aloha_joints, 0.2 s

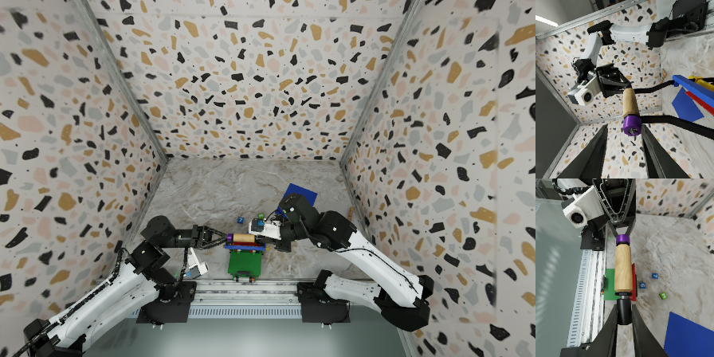R joints 53 58 72 -62 -21 -30, 108 -59 285, 10 71 -70, 99 -2 11, 18. L joints -36 34 26 8 53 103, 107 64 289, 3 -100 0, 24 0 -97, 43. Camera -133 -52 872, 64 -3 -76, 0 -100 4
[-0.622, 0.590, 0.448, 0.144, 0.932, 1.804, 0.46, 0.926, 1.019, 1.264, -1.083, -0.364, -0.532, 0.19]

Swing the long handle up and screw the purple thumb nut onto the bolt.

[-0.608, 0.599, 0.449, 0.119, 0.952, 1.803, 0.47, 0.938, 1.032, 1.254, -1.051, -0.360, -0.521, 0.00]
